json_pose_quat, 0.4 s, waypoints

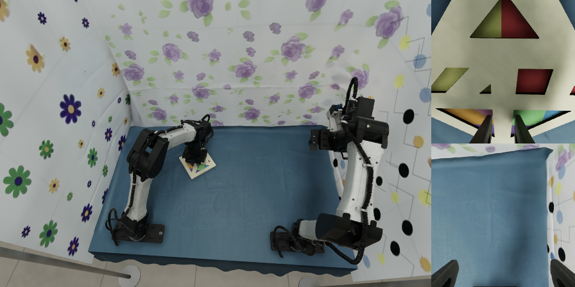R 269 -357 314, 45 0 -89, -2 -100 -1, 94. L 318 117 19, -11 1 -99, -17 -99 1, 23. Camera -185 -10 967, 55 4 -83, 6 -100 0
{"right": {"position": [0.269, -0.357, 0.314], "rotation": [0.003, -0.973, 0.009, -0.232], "gripper": 0.094}, "left": {"position": [0.318, 0.117, 0.019], "rotation": [0.002, -0.995, 0.086, 0.054], "gripper": 0.023}}

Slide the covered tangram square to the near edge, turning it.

{"left": {"position": [0.296, 0.086, 0.017], "rotation": [0.011, -0.978, 0.202, 0.054], "gripper": 0.015}}
